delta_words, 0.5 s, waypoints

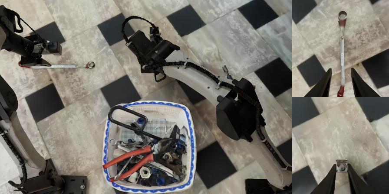R -16 827 438, 0 89 46, 100 -2 4, 27. L -407 808 457, 35 93 11, -3 13 -99, 44. Camera 884, -6 94 35, 100 6 0

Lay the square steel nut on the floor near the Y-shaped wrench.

R right 1 up 16 tipaway 1 tipleft 1 close 27 L tipaway 0 open 1
